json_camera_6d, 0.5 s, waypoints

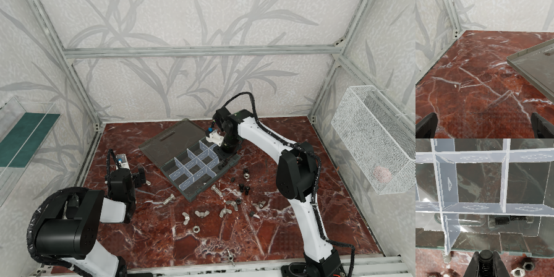R 61 86 898, -18 60 78, 72 -46 52, 13. L -327 127 875, -31 -42 85, 95 -18 26, 93. Camera 816, 0 -67 -74
{"right": {"position": [0.061, 0.086, 0.898], "rotation": [-0.666, -0.659, 0.349, 0.724, -0.457, 0.517], "gripper": 0.013}, "left": {"position": [-0.327, 0.127, 0.875], "rotation": [-0.047, -0.887, -0.459, 0.948, -0.185, 0.259], "gripper": 0.093}}

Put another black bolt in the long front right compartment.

{"right": {"position": [0.043, 0.091, 0.897], "rotation": [-0.660, -0.689, 0.301, 0.708, -0.434, 0.558], "gripper": 0.000}, "left": {"position": [-0.327, 0.127, 0.874], "rotation": [-0.047, -0.887, -0.460, 0.948, -0.185, 0.259], "gripper": 0.093}}
